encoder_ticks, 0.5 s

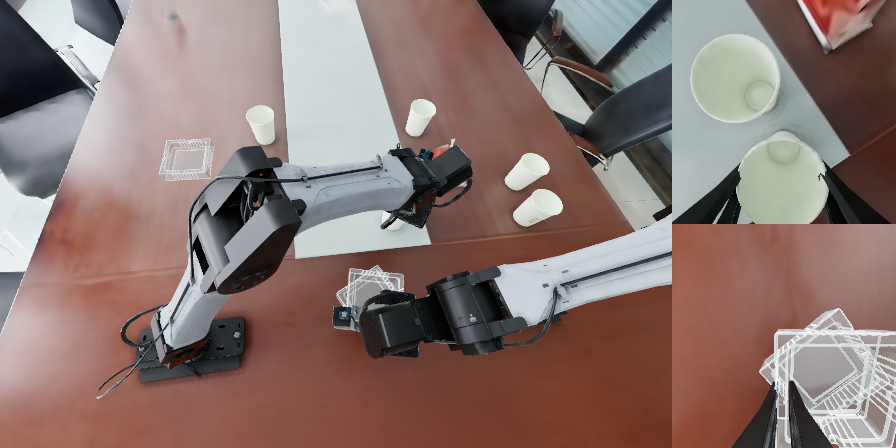R joints 96 95 60 -41 5 17, -19 -11 56, 7 25 -97, 98 -21 1, 13. L joints -69 127 104 -45 -15 -32, 230 -116 74, 38 -24 -89, -56 -83 -1, 69. Camera -53 106 597, 43 -11 -89, -13 -99 6
3139,3128,2732,1582,2108,2241,13,1267,3488,3234,1531,1875,1684,69

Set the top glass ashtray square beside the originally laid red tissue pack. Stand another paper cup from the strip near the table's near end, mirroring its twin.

3142,3026,2734,1479,2109,2244,0,1263,3394,3188,1482,1875,1681,68
